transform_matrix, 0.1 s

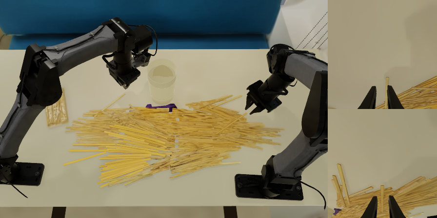R 252 -363 40, -10 24 -97, -78 -62 -7, 19. L 328 78 42, -6 8 -99, -66 -75 -2, 18. Camera -176 -89 850, 45 2 -89, 5 -100 0
right matrix: 0.615 -0.782 -0.099 0.252 -0.747 -0.619 0.242 -0.363 -0.250 -0.074 -0.965 0.040; gripper: 0.019
left matrix: 0.749 -0.659 -0.064 0.328 -0.654 -0.752 0.081 0.078 -0.102 -0.019 -0.995 0.042; gripper: 0.018

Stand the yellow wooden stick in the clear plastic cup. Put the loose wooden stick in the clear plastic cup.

right matrix: 0.598 -0.792 -0.121 0.249 -0.751 -0.607 0.260 -0.358 -0.280 -0.065 -0.958 0.044; gripper: 0.018
left matrix: 0.731 -0.672 -0.121 0.314 -0.662 -0.741 0.111 0.081 -0.164 -0.001 -0.986 0.041
